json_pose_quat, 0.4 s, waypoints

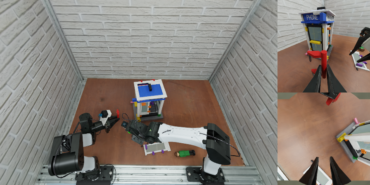R 200 76 113, 44 26 -86, 84 -46 29, 27. L 276 200 139, 51 -85 -13, -86 -51 0, 11. Camera -121 68 897, 62 0 -78, 1 -100 1
{"right": {"position": [0.200, 0.076, 0.113], "rotation": [0.010, 0.812, 0.522, 0.261], "gripper": 0.027}, "left": {"position": [0.276, 0.200, 0.139], "rotation": [0.324, 0.654, -0.372, 0.574], "gripper": 0.011}}

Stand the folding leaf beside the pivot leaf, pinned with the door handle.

{"right": {"position": [0.180, 0.047, 0.091], "rotation": [-0.015, 0.908, 0.408, 0.096], "gripper": 0.028}, "left": {"rotation": [0.326, 0.655, -0.373, 0.570], "gripper": 0.000}}
